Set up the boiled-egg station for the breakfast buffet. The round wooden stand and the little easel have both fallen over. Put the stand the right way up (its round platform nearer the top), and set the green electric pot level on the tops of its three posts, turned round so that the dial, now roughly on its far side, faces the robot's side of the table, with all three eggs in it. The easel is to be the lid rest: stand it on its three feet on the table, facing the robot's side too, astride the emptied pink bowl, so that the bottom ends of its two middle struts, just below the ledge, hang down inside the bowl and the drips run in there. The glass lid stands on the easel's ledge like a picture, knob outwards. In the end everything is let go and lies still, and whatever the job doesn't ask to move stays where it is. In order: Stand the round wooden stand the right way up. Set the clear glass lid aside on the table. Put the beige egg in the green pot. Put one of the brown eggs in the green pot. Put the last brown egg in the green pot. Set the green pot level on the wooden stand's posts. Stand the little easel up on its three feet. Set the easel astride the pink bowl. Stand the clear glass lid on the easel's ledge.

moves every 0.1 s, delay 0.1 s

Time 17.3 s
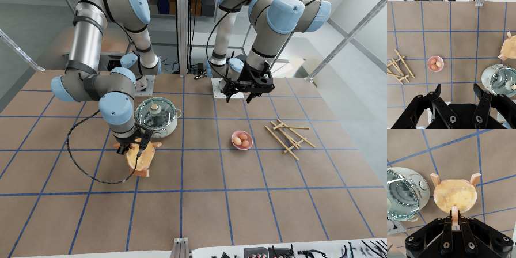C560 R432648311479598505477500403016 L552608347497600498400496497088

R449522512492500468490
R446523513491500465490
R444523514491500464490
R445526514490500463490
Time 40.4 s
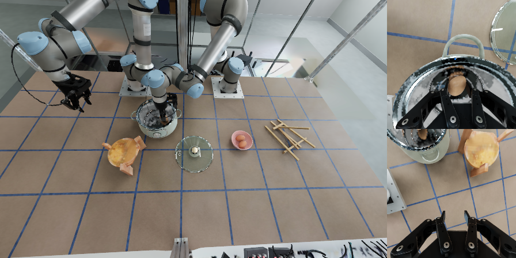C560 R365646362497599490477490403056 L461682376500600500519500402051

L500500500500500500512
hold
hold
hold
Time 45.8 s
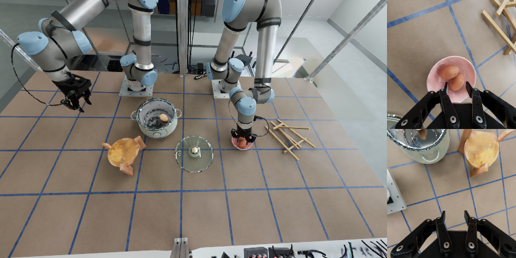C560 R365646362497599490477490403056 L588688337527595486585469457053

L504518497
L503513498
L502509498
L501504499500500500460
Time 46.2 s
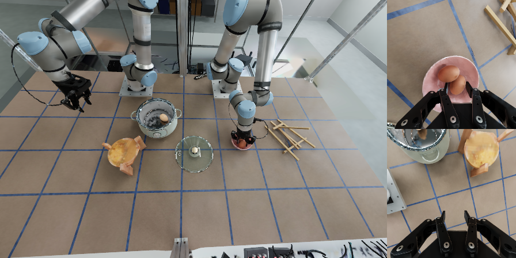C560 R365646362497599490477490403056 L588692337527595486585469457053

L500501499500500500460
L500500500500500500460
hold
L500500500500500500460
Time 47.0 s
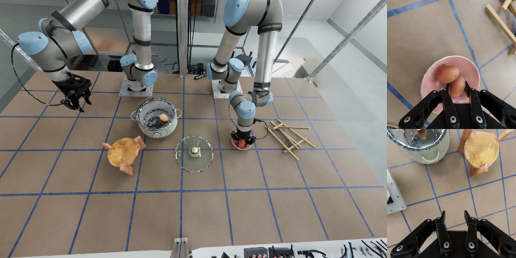C560 R365646362497599490477490403056 L589693337527595486585469457044

L490466504
L485450506
L478435509
L471424511
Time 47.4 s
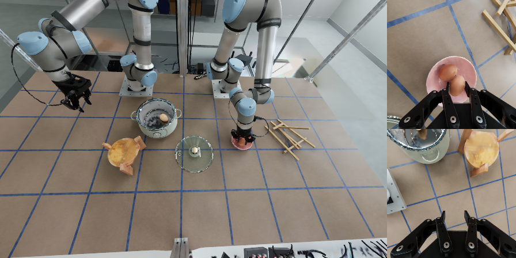C560 R365646362497599490477490403056 L587686338527595487585470457044

L453427514500500502490
L436433517501500503490
L418446519502500504490
L405456520502500505490
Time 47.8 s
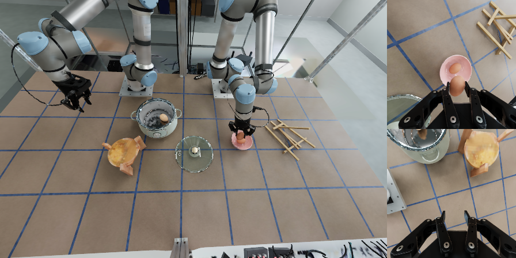C560 R365646362497599490477490403056 L577669341526596487585471457044

L397465521503500506490
L393471521503500507490
L390475522503500507490
L389478522503500507490
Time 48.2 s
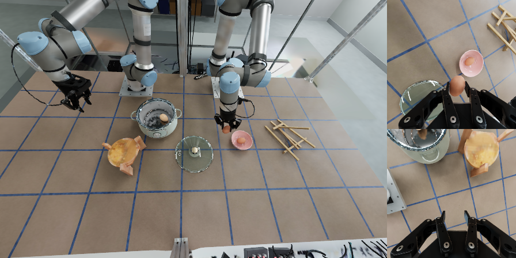C560 R365646362497599490477490403056 L553660345522597489587476456044

L388482522503500507490
L387485522503500507490
L387488523504500507490
L386490523504500507490
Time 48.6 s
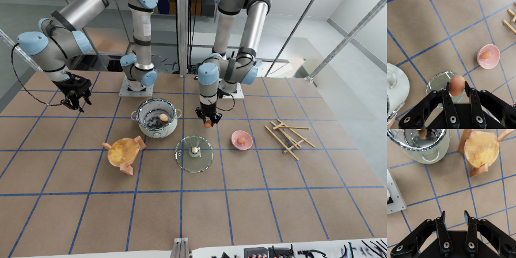C560 R365646362497599490477490403056 L526656350516598492588482456044

L386493523504500507490
L386495523504500507490
L386498523503500507490
L386501523503500507490
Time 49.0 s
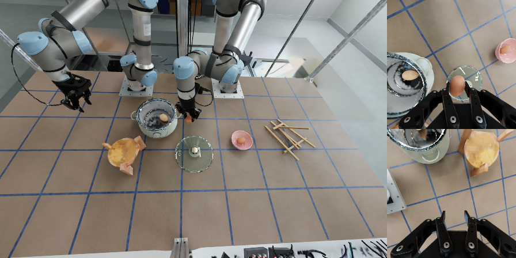C560 R365646362497599490477490403056 L499654355510599495589488455044

L387504523503500507490
L388506523503500506490
L397507521503500506490
L406507519503500505490
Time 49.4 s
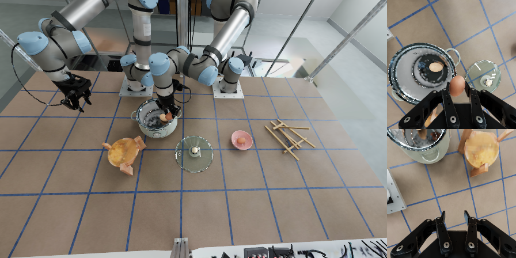C560 R365646362497599490477490403056 L472655360505600497589494455044

L425506516503500504490
L441505512502500504490
L461504509502500503490
L476502505
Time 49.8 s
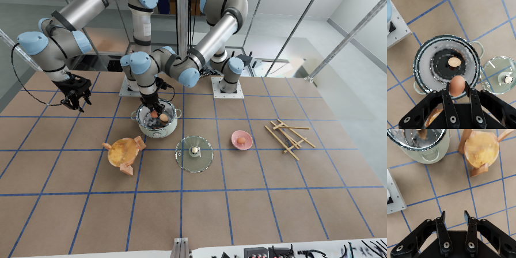C560 R365646362497599490477490403056 L452656364501600500589499455044

L487501503
L493501502
L496500501
L497500501
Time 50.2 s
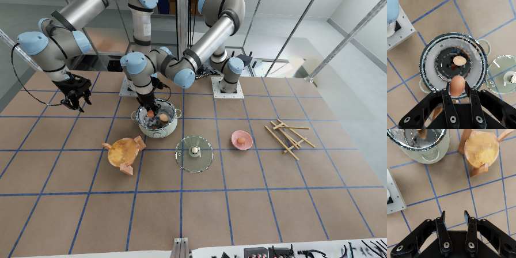C560 R365646362497599490477490403056 L449657365500600501589500455044

hold
hold
hold
hold
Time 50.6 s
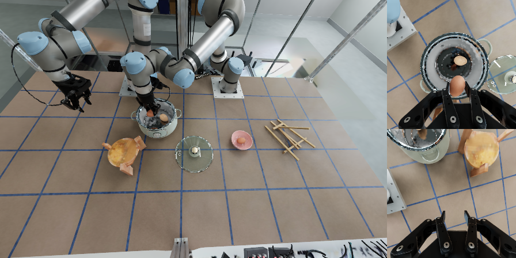C560 R365646362497599490477490403056 L448657365500600501589501455044

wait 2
L501507500
L501514500
L501528499
L501540499
L501550499
L501556499
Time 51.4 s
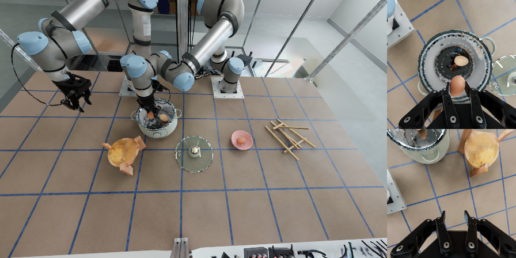C560 R365646362497599490477490403056 L448662365500600501589501455044

L501552499
L501546499
L501537500
L501531500
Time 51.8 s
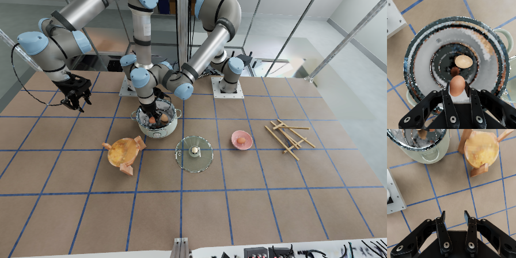C560 R365646362497599490477490403056 L448674365500600501589501455044

L501526500
L501523500
L501516500
L501511499
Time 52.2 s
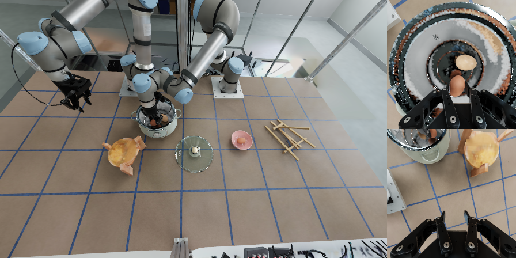C560 R365646362497599490477490403056 L448681365500600501589501455044

L501506499499500499514
L501503499499500499512
L502502500499500499512
L501501500500500500512
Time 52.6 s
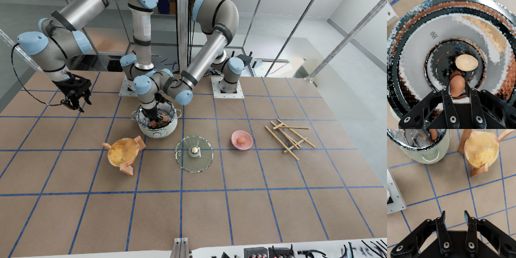C560 R365646362497599490477490403056 L448683365500600500589500455044

L501501500500500500512
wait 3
L500492500
L500484500
L500466500
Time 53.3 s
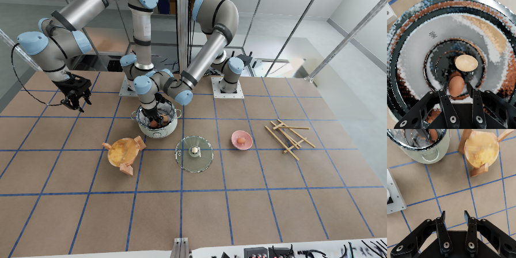C560 R365646362497599490477490403056 L448683365500600500589500455056

L499449499
L501434499
L503423499
L516429497500503500500
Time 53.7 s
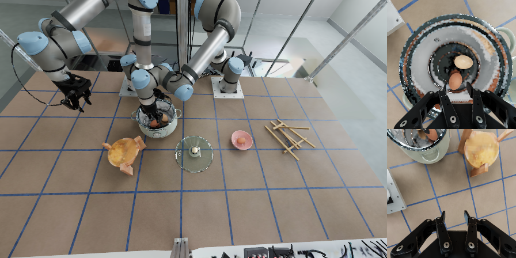C560 R365646362497599490477490403056 L448673365500600500589500455056

L529438495500505500500
L552460492500508500500
L570478489500510501500
L586494487500512501500
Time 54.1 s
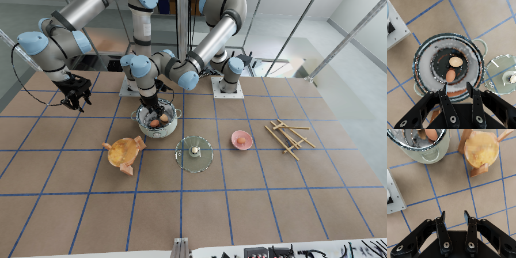C560 R365646362497599490477490403056 L455658364500600500587500452056

L596504485501513501500
L602509484501514501500
L605511484501514501500
L606512484500515501500
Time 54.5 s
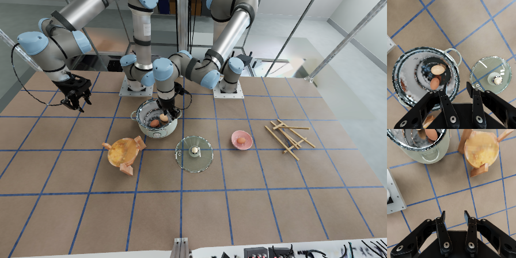C560 R365646362497599490477490403056 L477658360500600501582501443056

L606512484500515501500
L607513484500515501500
L607513484500515501500
L607513484501515501500
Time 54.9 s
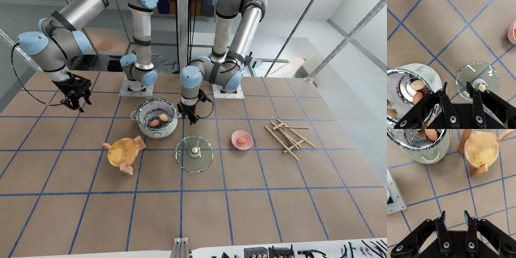C560 R365646362497599490477490403056 L503662356499600502574502433056

L607513484501515501500
L607513484501515501500
L607513484500515501500
L607513484500515501500
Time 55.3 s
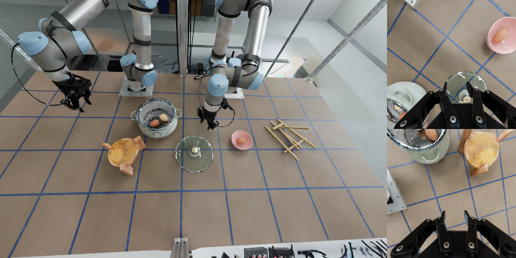C560 R365646362497599490477490403056 L529665352499600503565503424056

L607513483500515500500
L607513483500515500500
L608513483501515500500
L605512484501514500500
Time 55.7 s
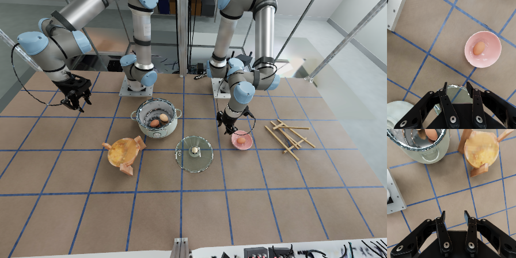C560 R365646362497599490477490403056 L555668347498600503555503416056

L602513485501514501500
L586519488501512501500
L571525490500510501500
L548528493500507500500
